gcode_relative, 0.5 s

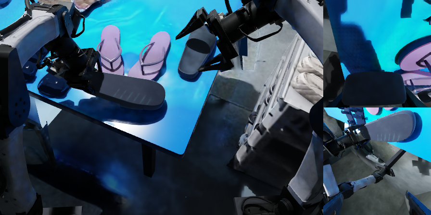R 336 -76 268, -9 78 -62, -42 -59 -69, 91. L 394 181 82, -5 -35 -94, 97 -22 3, 67. Camera -76 36 729, 50 -6 -86, -6 -100 4

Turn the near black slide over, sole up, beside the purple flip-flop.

T1 G91 G1 X0.1 Y0.0 Z-0.1 A0.0 B0.0 C0.0 S91.8
T2 G91 G1 X-0.9 Y0.3 Z-1.2 A0.1 B-0.1 C0.0 S26.7
